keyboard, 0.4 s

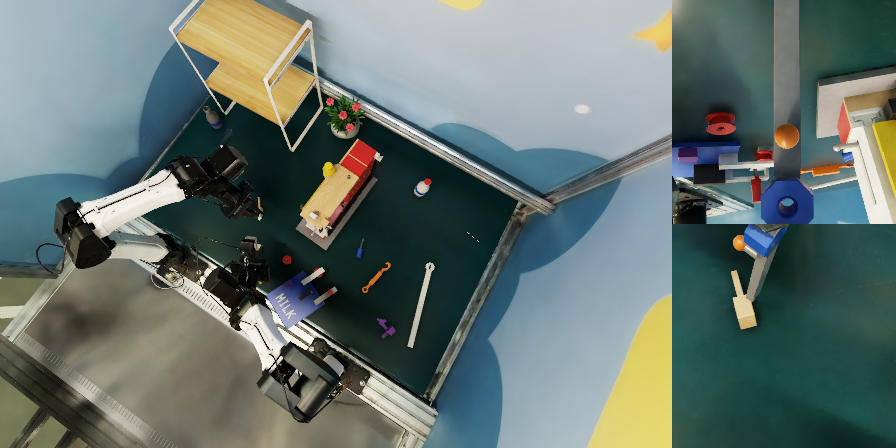R -229 919 117, 7 57 82, 99 4 -12, 12. L -223 873 218, 54 79 -30, 64 -15 75, 10. Camera 1007, 1 98 21, 100 -1 0

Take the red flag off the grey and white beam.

R> d17 f22 w11 k2 q1 l1 x12 L> x10
